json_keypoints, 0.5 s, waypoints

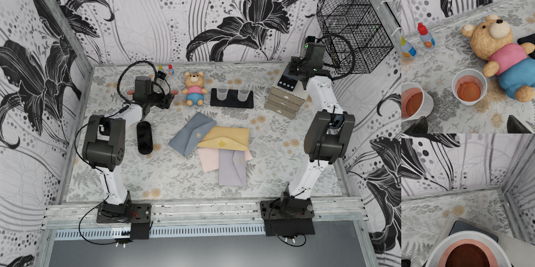R 552 -401 217, 80 -15 -58, -18 -98 0, 50. L 496 163 110, 70 -41 -59, -50 -86 1, 75. Camera -166 21 995, 46 -1 -89, -3 -100 0
{"right": {"points": [456.1, -383.8, 287.3, 558.2, -367.1, 217.3, 545.8, -435.6, 217.4]}, "left": {"points": [412.2, 212.4, 180.3, 471.7, 121.9, 109.9, 519.7, 204.5, 109.1]}}

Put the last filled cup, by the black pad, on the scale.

{"right": {"points": [464.3, -384.1, 268.6, 565.7, -366.4, 198.2, 554.7, -433.7, 198.4]}, "left": {"points": [412.0, 212.4, 180.1, 471.5, 121.8, 109.8, 519.7, 204.6, 109.0]}}
